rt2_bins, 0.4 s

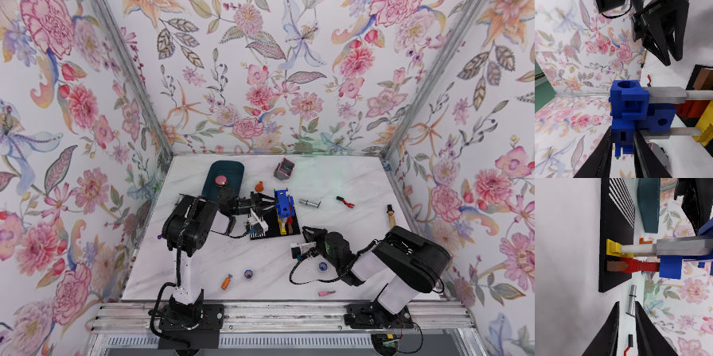R 282 -88 54, 78 48 -40, 41 9 91, 20. L 348 36 152, 13 -99 0, 0 0 -100, 26. Camera -124 71 882, 63 -1 -77, 0 -100 1

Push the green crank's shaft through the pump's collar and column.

0 128 128 128 128 128 128 203 128 128 123 128 128 128 198
